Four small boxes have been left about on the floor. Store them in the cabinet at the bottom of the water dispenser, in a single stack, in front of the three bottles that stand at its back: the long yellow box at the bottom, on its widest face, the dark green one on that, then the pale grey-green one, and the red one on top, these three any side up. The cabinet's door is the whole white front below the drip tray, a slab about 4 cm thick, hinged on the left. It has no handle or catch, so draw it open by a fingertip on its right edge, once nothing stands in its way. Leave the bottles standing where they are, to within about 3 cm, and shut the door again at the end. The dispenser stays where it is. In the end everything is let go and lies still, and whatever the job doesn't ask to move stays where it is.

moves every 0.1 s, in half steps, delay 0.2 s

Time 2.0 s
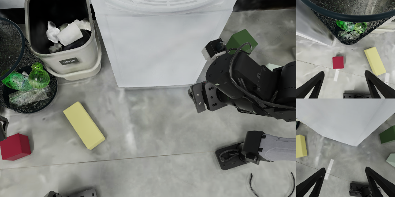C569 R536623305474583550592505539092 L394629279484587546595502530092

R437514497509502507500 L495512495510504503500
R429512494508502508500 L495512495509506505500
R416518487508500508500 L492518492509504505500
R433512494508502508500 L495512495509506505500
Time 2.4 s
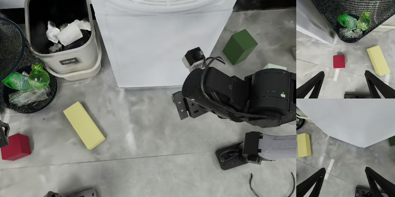C569 R525627302471582550590506543092 L393633276483587546595502531092

R431506495510502509500 L495512495509506505500
R427502494509502511500 L493512496509506505500
R414506488509500511500 L492520492510504503500
R425494493509500513500 L495512496510504503500
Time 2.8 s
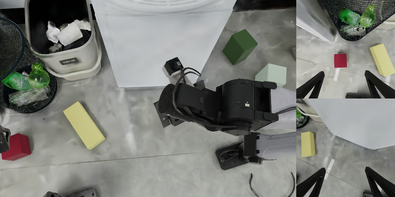C569 R515631300470582549589505545092 L392637274483587546595502531092

R423492493511500513500 L495512496509506505500
R419494492511500513500 L495512496509506505500
R408504486509500511500 L492520492509504505500
R426502489507500510500 L495514496509504505500
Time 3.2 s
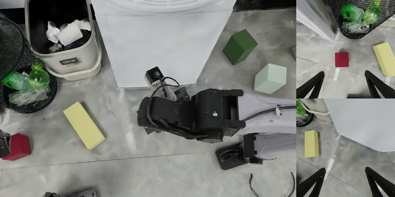C569 R503636296468581550587504549092 L390642271482587546595502533092

R428502490509502511500 L494514498509504505500
R424502489509500513500 L492514498509506505500
R411508485511500512500 L491520493509504505500
R427506488509500511500 L495514496509504505500
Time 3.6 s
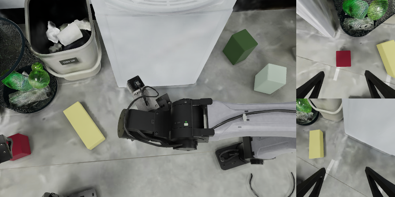C569 R493641293467580550586504551092 L388647268482587545594503534092

R427506488509500511500 L496514501509504505500
R423504486509500511500 L493514502509504505500
R409510485509500511500 L490520497507502504500
R427510488508500508500 L492516500507504504500
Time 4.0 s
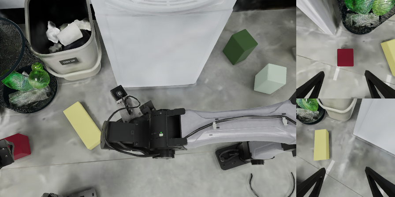C569 R482646290464579550584503554092 L387651266481587545594503535092

R431512487510500509500 L493516504508504502500
R427512488510498509500 L493520509508504500500
R412516481512496510500 L493528509507502498500
R429514486510498507500 L495524509507504498500
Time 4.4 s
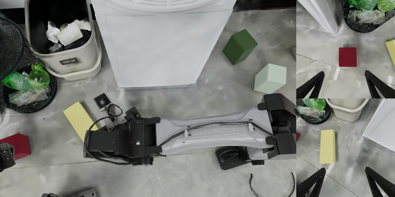C569 R471650287463578551583503556092 L385655265479587545593504536092

R431516487511496505500 L500524508505504497500
R427516488511494505500 L502524507505504497500
R413522486512492508500 L505530504504502495500
R431522487511492505500 L507526504504502495500
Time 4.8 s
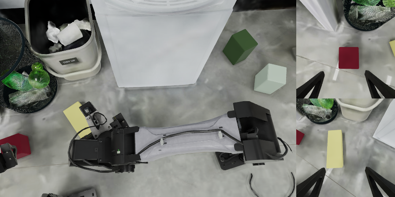C569 R462655285461576551582503557092 L385659265480588544593503536092

R446526501512496501500 L506514502503502497500
R455524512510498501500 L506504500503502497500
R455522520510500503500 L507500498501500496500
R462524523508500502500 L509500496
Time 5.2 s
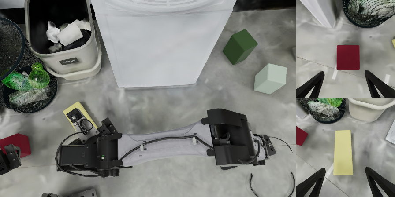C569 R451661282458575551580503560092 L385663264482588543593501536092

R469520520508500502500 L511500497499500496500
R473512521508502502500 L512500495
R483506516506500500500 L512500495
R492504508503500497500 L512500495
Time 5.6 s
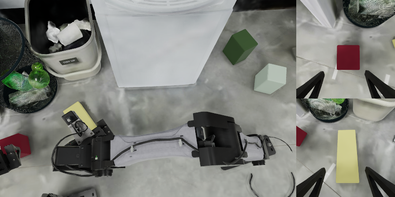C569 R447666283458574552579502561092 L385663264482588543593501536092

R499506504 L512500495
R504510501502498494500 L511500497
R509516498499498489500 L512500495
R511516497499498489500 L509500496
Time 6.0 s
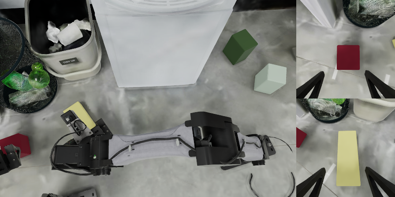C569 R446667284458574552579503561092 L385663264482589543593501536092

R511516497499498489500 L509500496
R511514499500498492500 L507500498
R508514500500498492500 L507500498
R510514501500500492500 L507498498
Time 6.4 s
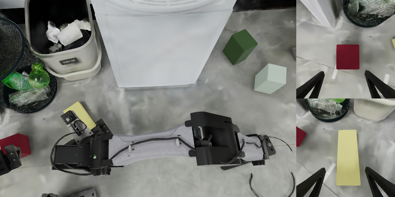C569 R446667283458575551579503561092 L386663264483589543593500536092

R510514501500500492500 L507500498
R510512501502500492500 L507500498
R510512501502500492500 L507500498
R510514503502500492500 L507500498
R510514503502500492500 L507500498
R510514503502500492500 L507498498
R510514503502500492500 L507498498
R510514503502500492500 L504498499
R510512503502500492500
